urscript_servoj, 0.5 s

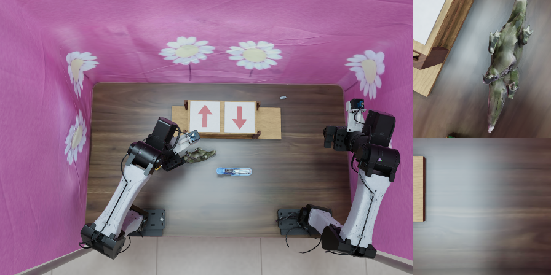R joints -13 78 97 -84 -7 -11, 275 -355 296, 44 2 -90, -2 -100 -3, 95. L joints -28 78 77 -73 10 36, 234 155 203, 17 -28 -94, -90 -43 -3, 67. Camera 82 57 1314, 17 0 -99, 0 -100 0
servoj([-0.2312, 1.3554, 1.6864, -1.4679, -0.1157, -0.1837]) # right
rq_move(0) # right
servoj([-0.4810, 1.3607, 1.3432, -1.2676, 0.1806, 0.6291]) # left
rq_move(74) # left

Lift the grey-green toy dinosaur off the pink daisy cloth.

servoj([-0.5444, 1.4057, 1.3425, -1.2440, 0.2192, 0.6973]) # left
rq_move(76) # left
